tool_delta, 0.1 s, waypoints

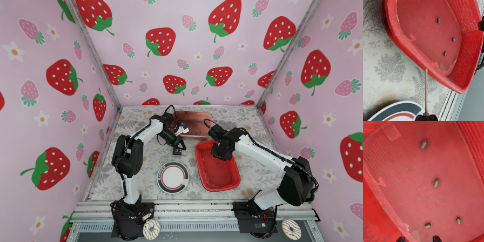R 199 751 358, -4 99 13, 94 8 -32, 22. L 13 744 407, 71 64 -29, 45 -73 -51, 4. Camera 878, 0 77 63, 100 0 0

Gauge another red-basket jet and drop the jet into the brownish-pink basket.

R436561542492485465501 L500499501500500499496
